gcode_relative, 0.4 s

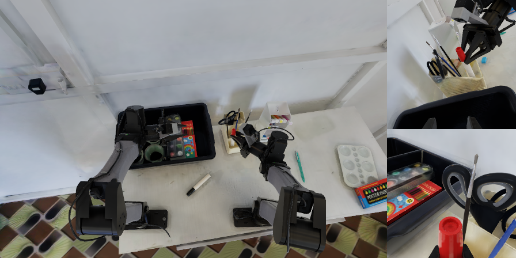R 302 -150 135, 68 68 -26, 72 -69 7, 17. L 287 57 214, 17 -96 -21, -92 -8 -39, 30. Camera -89 15 900, 49 0 -87, -2 -100 -2

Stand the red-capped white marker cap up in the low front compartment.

T1 G91 G1 X1.1 Y0.9 Z-10.9 A-0.3 B1.0 C0.1 S0.0
T2 G91 G1 X0.0 Y0.0 Z0.0 A0.0 B0.0 C0.0 S29.4
